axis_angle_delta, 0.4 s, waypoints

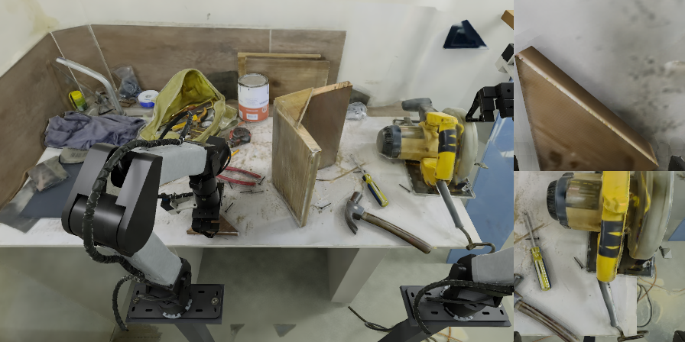R 275 -354 313, 48 1 -88, 1 -100 0, 93. L 205 249 28, 0 0 -100, 100 -1 0, 91. Camera -215 119 724, 64 2 -77, 1 -100 -1

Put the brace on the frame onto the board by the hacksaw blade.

left position: 1.4 -1.8 10.3; rotation: 0.11 -0.15 -0.98 25.9; gripper: 9.1
